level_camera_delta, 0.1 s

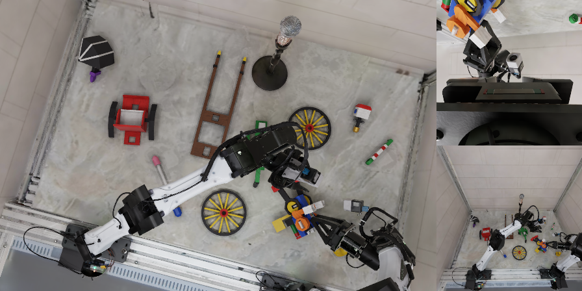R 287 1055 -77, -73 43 53, -57 -81 -13, 32. L 234 940 28, 79 42 -45, 49 2 87, 34. Camera 1139, 0 99 13, 100 0 0

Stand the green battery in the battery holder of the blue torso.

R501511502500500499488 L500500500500500500501
